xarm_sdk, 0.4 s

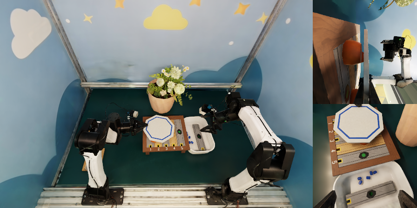R 314 -205 207, 14 69 -71, 98 -20 -1, 91. L 349 107 118, 15 -99 -4, 1 -4 100, 6. Camera -125 58 890, 64 -1 -77, 0 -100 2
right.set_servo_cartesian([313.6, -205.3, 206.6, -179.5, -44.6, 77.9])
right.set_gripper_position(843)
left.set_servo_cartesian([348.8, 107.2, 117.6, 92.5, 0.1, 8.6])
left.set_gripper_position(54)

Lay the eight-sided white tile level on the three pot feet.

right.set_servo_cartesian([313.5, -205.3, 206.6, -179.6, -44.7, 78.0])
right.set_gripper_position(850)
left.set_servo_cartesian([349.1, 108.1, 109.5, 93.0, 0.9, 9.1])
left.set_gripper_position(207)
